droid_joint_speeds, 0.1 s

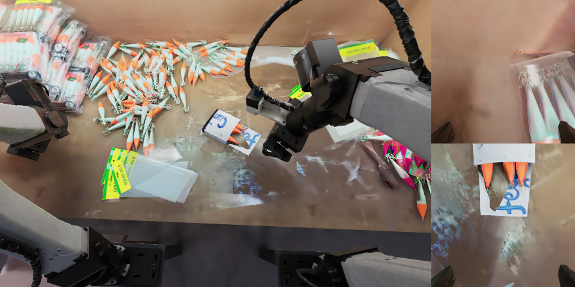R joints 14 88 60 -50 -13 -46, 286 -124 94, 14 26 -95, 87 -49 -1, 93. L joints 32 114 51 13 -43 -39, 298 547 29, 4 83 -56, 100 -5 0, 93. Camera 56 -1 549, 42 4 -91, 4 -100 -2

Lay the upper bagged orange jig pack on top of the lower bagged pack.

[0.00, 0.00, 0.00, 0.00, 0.00, 0.00, 0.00, 0.03, -0.14, -0.20, 0.06, 0.02, 0.03, 0.00]
